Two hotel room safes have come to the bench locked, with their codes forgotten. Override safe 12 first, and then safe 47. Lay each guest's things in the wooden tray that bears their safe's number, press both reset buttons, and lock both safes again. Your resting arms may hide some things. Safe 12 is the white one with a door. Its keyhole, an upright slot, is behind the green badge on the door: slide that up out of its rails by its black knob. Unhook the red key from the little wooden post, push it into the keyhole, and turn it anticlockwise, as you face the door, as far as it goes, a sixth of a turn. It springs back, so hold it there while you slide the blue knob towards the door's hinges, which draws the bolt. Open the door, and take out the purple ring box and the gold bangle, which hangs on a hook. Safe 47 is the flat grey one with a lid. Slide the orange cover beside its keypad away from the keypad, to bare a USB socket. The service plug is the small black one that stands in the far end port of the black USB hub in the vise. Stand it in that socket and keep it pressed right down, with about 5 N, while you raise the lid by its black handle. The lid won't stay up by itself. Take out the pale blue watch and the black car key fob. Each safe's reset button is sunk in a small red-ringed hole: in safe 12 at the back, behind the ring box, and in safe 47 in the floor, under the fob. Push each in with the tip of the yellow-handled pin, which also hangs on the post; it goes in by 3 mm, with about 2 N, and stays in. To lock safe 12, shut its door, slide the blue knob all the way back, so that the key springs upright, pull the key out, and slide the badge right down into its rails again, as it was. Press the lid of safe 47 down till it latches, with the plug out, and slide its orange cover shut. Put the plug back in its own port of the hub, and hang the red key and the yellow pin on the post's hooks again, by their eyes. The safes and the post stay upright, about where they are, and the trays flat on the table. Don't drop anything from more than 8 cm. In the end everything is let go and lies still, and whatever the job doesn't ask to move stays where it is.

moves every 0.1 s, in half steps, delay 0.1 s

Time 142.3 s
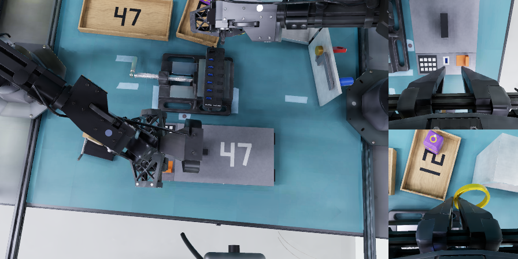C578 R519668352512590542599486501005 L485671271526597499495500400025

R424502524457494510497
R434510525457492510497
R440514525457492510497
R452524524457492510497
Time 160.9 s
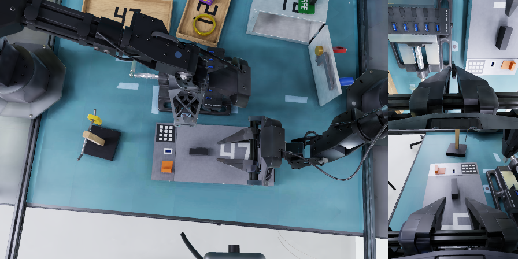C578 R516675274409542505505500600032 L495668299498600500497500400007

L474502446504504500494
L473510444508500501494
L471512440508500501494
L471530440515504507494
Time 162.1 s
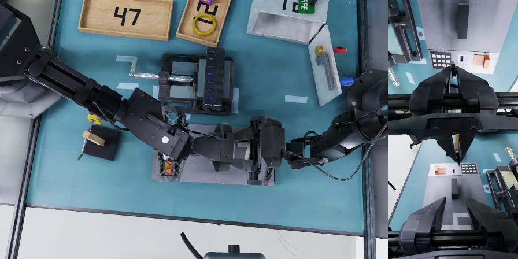C578 R516675274409542505505500600032 L486677278490598516494516401007

L497514492504502504494
L497514492504500504494
L495514490506500505494
L495514488506502505494
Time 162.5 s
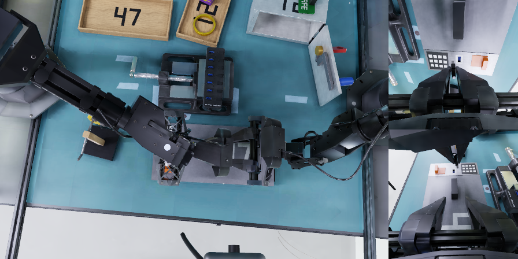C578 R516675274409542505505500600032 L485679277487597518494518402007

L495510490
L500504496
hold
hold
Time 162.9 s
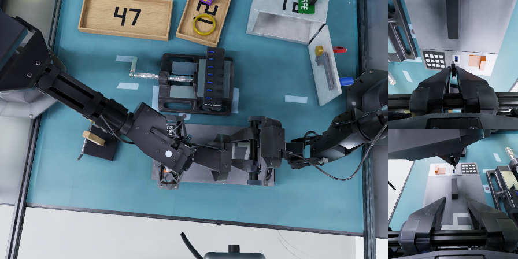C578 R516675274409542505505500600032 L484680276485597520493519402007

L502502498
L502502498
L502504498
hold
hold
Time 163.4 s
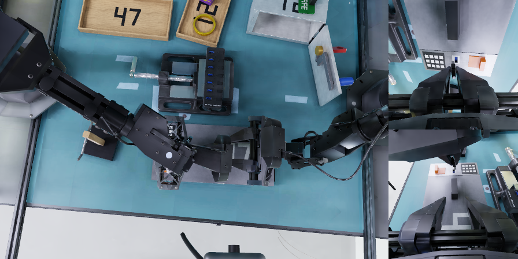C578 R516675274409542505505500600032 L484681276485597521493520402007

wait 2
L496504498498500500494
L496506496494500500494
L494508497
L492512501
L492510503
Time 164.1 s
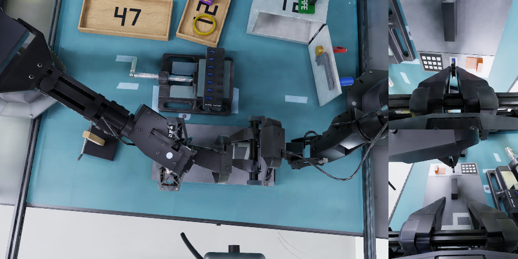C578 R516675274409542505505500600032 L485681275486597519493518402007

L494510504
L494510500
L494510497
L498508498498500502494
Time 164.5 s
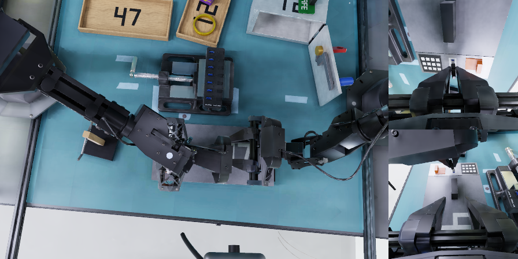C578 R516675274409542505505500600032 L485682274486597518493518402007

L498506498494500500494
L500506498492498499494
L502504500490498499494
L498504500488500497494
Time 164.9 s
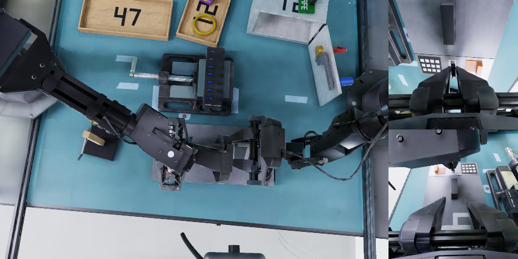C578 R516675274409542505505500600032 L485683274486598517494516401007

L498502500483500493494
L496502500479500490494
L496502502477498488494
L496502502479498490494
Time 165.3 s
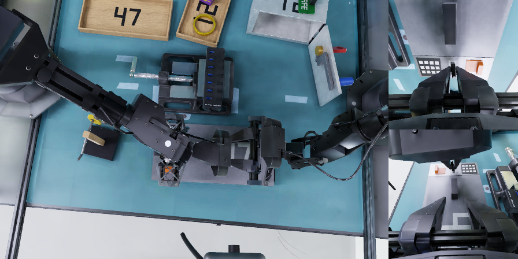C578 R516675274409542505505500600032 L485684275489599508495508400007

L498500502483498493494
R482512501 L496500502489498491494
R466522501 L496500500493500489494
R466518503 L496502500495500492494
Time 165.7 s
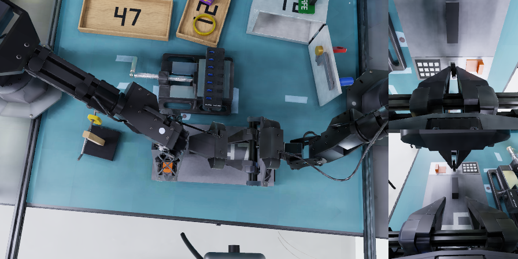C578 R515677274410543504504499600032 L485684275494600501496500400007

R464512505 L496500500498500494494
R466510503 L496500500
R468510503 L494500500498500494494
R472508502 L494500500
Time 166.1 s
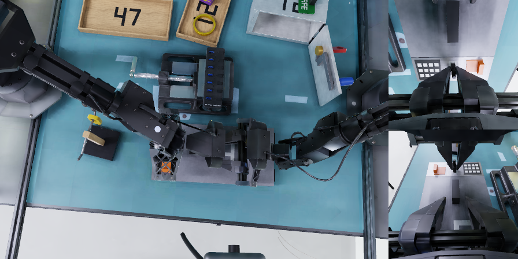C578 R510680274410543505504499600032 L485685275497600499496499400007

R478504502 L496500500
R480502502 L494500500
R480500504 L494502502
R480502504 L494504500
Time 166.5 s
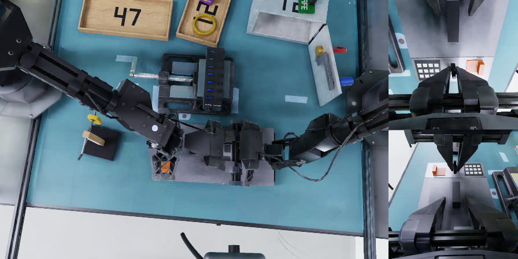C578 R507682274410542505504499600032 L485685275499600499496499400007

R478502502 L494506500
R484502503 L494506500
R488498503 L494506500
R492496503 L494506500
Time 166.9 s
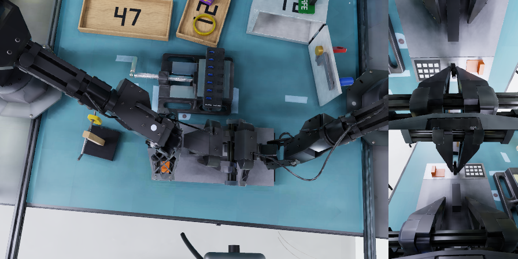C578 R505683274410543505504499600032 L485685275500600498496498400007

R492494501 L494506500
R492494503 L494506500
R494494502 L494506500
R496496502 L494504500
R498496500 L494506500
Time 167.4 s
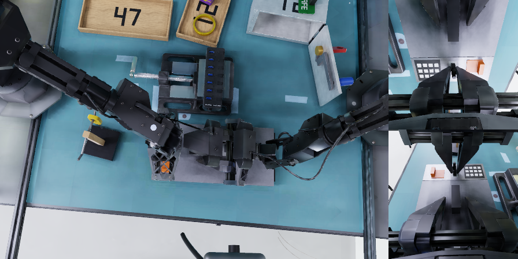C578 R504683274410542505505499600032 L485685275500600498496498400007

R498496500 L494504500
L494506500
L496504500
L496504500
R500498500498500498477 L496504500
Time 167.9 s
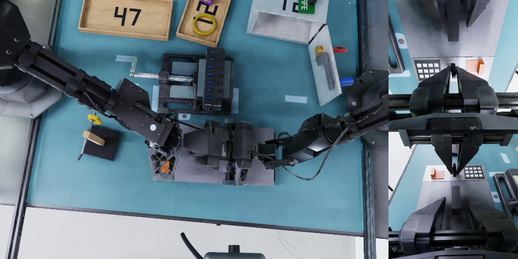C578 R504683274409542505505500600032 L485685275500600498496498400007

R500498500500500498477 L496504500
R498496500500500500488 L496504500
R500496498 L496504500
R498496498 L496504500
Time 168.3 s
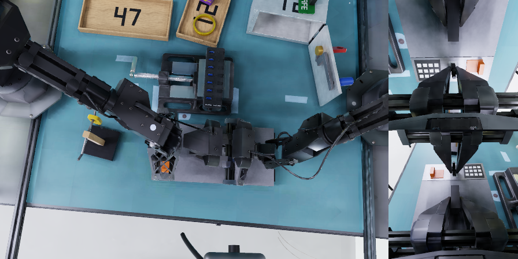C578 R504683275410543505505500600014 L485685275500600498496498400007

R500496500 L496504500
R500484500499500508505 L496506500
R502474498499500514500 L496504500
R504466498501498518500 L496504500
R504466498502498520500 L496504500
R504474500501500514500 L496504500
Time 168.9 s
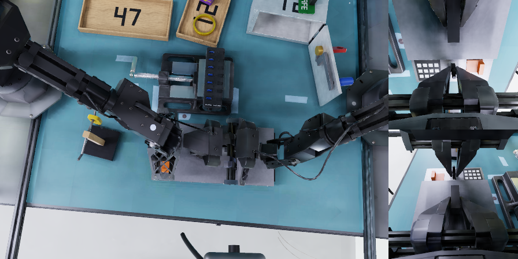C578 R504681275408538505505500600014 L485685275500600498496498400007

R502482498501500508500 L496504500
R502488498 L496504500
R502490500 L496504500
R502490498 L496504500
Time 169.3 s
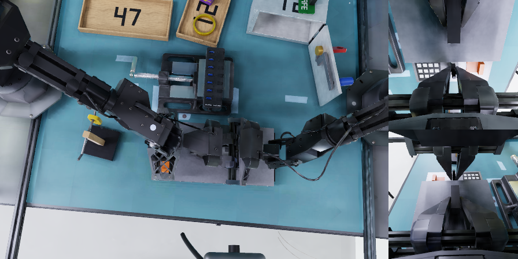C578 R504679275406535505505500600014 L484685275500600498496498400007

R500488498 L496504500
R500488498 L496504500
R500488498 L496504500
R502490498 L496504500
R500490500 L496504500
R500490500 L496504500
R500490500 L496504500
R500492498 L496496500
R500490500 L500486500
R500492500 L498478502
R500494500 L502468504500500500494
L497446516
L495426533
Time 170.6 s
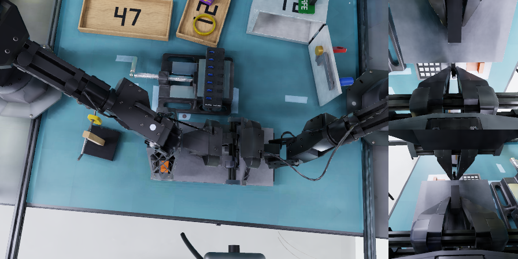C578 R504678275406533505505500600014 L484683275499600499496499400007

R504504498 L495430533
R504504498 L516448551496498496494
R504504500 L529460566
R502504500 L539460581494496498494
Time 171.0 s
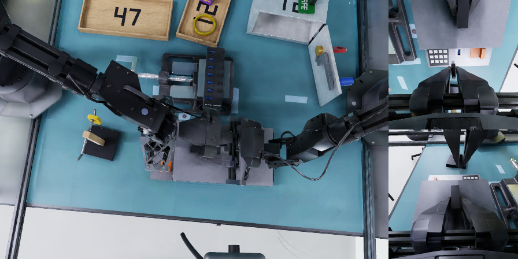C578 R504677275406533505505500600014 L482674281498600498494498400007

R502504500 L533466558496496496494
R502504500 L542472553494496497494
R504504500 L551476554494500497494
R502504500 L560480569494498497494
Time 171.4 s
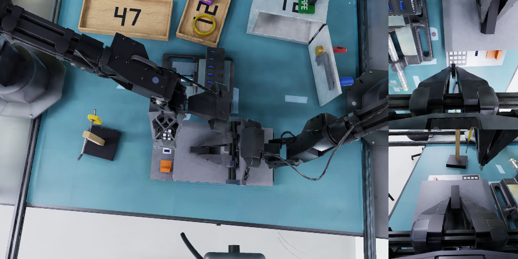C578 R504677275406533505505500600014 L486671290497600496494496400007

R502504500 L547490560496496498494
R502504502 L549490558494496498494
R502504500 L553490560494498498494
L558488573494498498494
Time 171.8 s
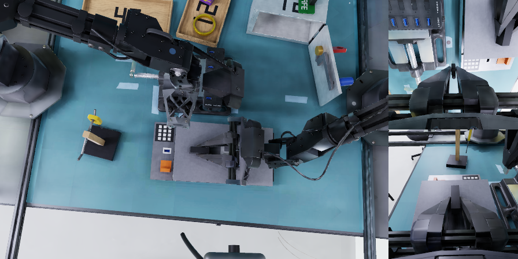C578 R504677275406533505505500600014 L493669300496600493494493400007

L545492561
R504494500500500504500 L547490560494498498494
R506484500499498510500 L551490562494500498494
R508478499499498514500 L556488574494498498494
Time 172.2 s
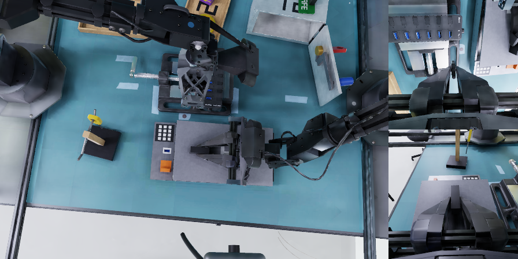C578 R504677275405531505505500600014 L500668310495599490493490401007

R506486500501500510500 L545490563
R512472497501500516500 L541494563494498500494
R518456499500500524500 L544500567492500505494
R520452498500500526500 L544502573490498505494
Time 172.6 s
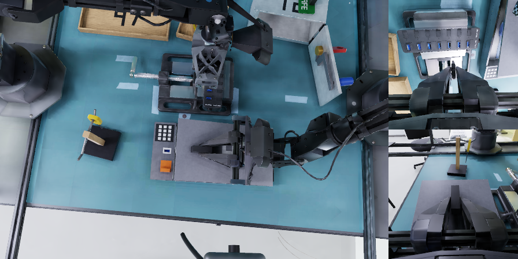C578 R506672275403522505505500600014 L506668319493599487494487401007

R528448498500500526500 L535514581489496511494
R534440497500500528500 L529526580485496515494
R532450497502500524500 L519524565487496513494
R538450497500500524500 L512520553489496511494
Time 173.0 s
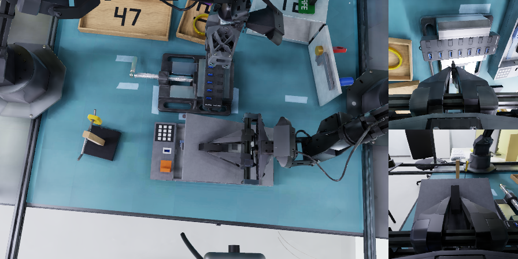C578 R510662275400505505505500600014 L511673331484597480496479402007

R546444496500500526500 L508518544489496511494
R538458497500500520500 L507510532491498507494
R544460498500500522500 L504508528493498507494
R550462498502500524500 L502504526494496504494
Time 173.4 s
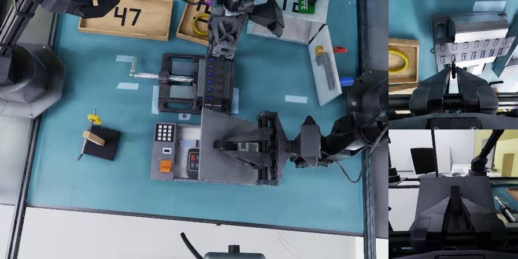C578 R517653274400491505505500600014 L511677336476594475499474403007

R544466498500500522500 L502502522494498502494
R540476499501500518500 L506496520
R538480499501500516500 L505492516
R536482499501500514500 L507492515
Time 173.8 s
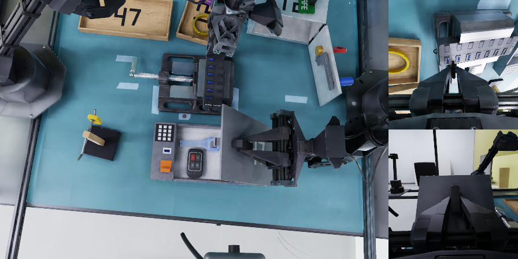C578 R525647274402479505505500600014 L510679337473592472501472404007

R530486500499500512500 L507492515
R524490500499502510500 L507492515
R514496501500500506500 L505494514
R512498501500500506500 L504496506
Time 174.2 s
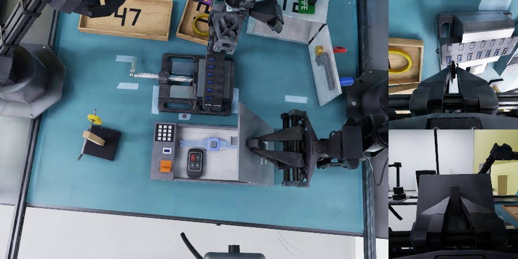C578 R530644273404472505505500600014 L511678338474592472501471404007

R512496501500500506500 L502496502
R514496501500502506500
R514496501501502508500
R514496501501502508500
